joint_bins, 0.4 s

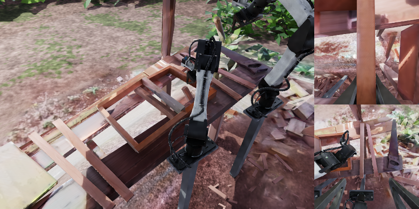R joints -12 77 97 -84 -6 -12, 273 -273 312, 46 1 -89, 2 -100 0, 94. L joints -48 140 103 -39 -24 -51, 393 -99 -23, 44 11 -89, 13 -99 -6, 25. Camera -363 667 814, 59 -42 -69, -58 -82 0

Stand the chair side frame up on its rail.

128 128 128 128 128 128 255 125 131 176 81 128 124 0
